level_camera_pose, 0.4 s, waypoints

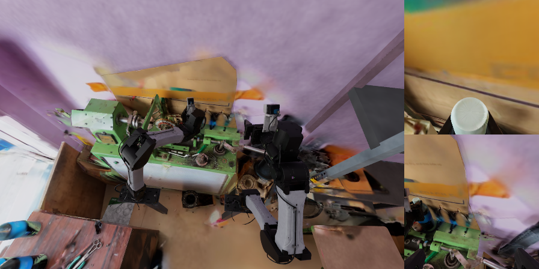R 224 518 363, -9 36 93, 100 0 10, 93. L -53 750 618, -17 22 96, 99 3 17, 28. Camera 1033, 2 86 51, 100 -2 0
R556630341491536593600500510093 L487687404483522596599503517028

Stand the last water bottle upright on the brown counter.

L489679405483518597599503517000
